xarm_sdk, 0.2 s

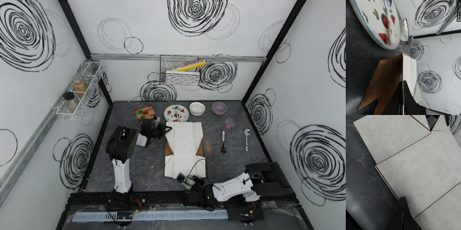R 105 -28 26, 71 30 -64, 67 -58 46, 0. L 410 74 83, 45 -85 -27, 0 -31 95, 3. Camera -138 82 884, 64 -3 -77, -2 -100 2
right.set_servo_cartesian([105.1, -27.7, 25.9, 143.9, -38.0, 72.9])
right.set_gripper_position(0)
left.set_servo_cartesian([409.7, 74.2, 83.2, 106.1, -8.1, 25.8])
left.set_gripper_position(29)

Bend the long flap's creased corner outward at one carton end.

right.set_servo_cartesian([115.5, -27.9, 23.6, 143.4, -38.5, 73.1])
left.set_servo_cartesian([408.5, 74.2, 97.4, 106.2, -7.6, 25.7])
left.set_gripper_position(0)
